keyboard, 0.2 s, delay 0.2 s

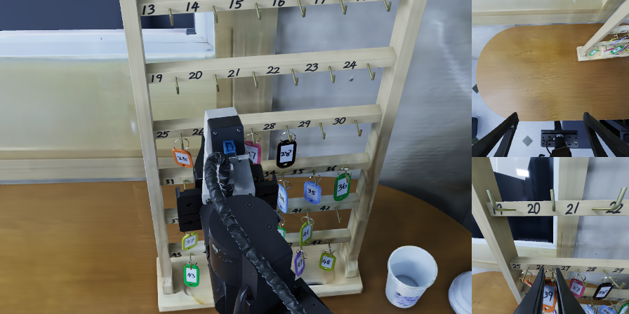R -18 577 476, -16 0 99, 99 0 16, 18. L -275 628 275, -1 88 48, 100 1 1, 93. Camera 949, 1 78 62, 100 -1 0

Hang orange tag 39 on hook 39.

R> r1 s1 k5 q1 l1 x4
